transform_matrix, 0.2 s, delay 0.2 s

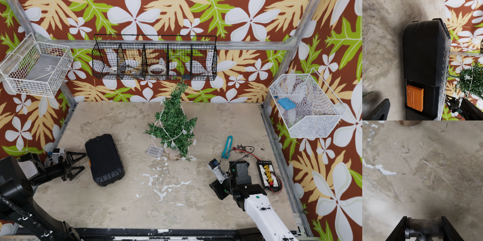R 236 -225 58, 47 35 -81, 59 -81 0, 45. L 331 367 60, 61 -68 -40, 19 -37 91, 90. Camera -104 -75 877, 64 0 -77, 0 -100 0
right matrix: 0.651 0.593 0.475 0.236 0.477 -0.805 0.351 -0.225 0.591 -0.002 -0.807 0.058; gripper: 0.045
left matrix: 0.767 0.193 0.612 0.331 0.635 -0.367 -0.680 0.367 0.094 0.910 -0.404 0.060; gripper: 0.090

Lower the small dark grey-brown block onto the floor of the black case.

right matrix: 0.650 0.586 0.484 0.237 0.469 -0.811 0.350 -0.227 0.598 -0.001 -0.802 0.060; gripper: 0.038
left matrix: 0.762 0.186 0.620 0.336 0.638 -0.377 -0.671 0.372 0.109 0.907 -0.406 0.059; gripper: 0.091
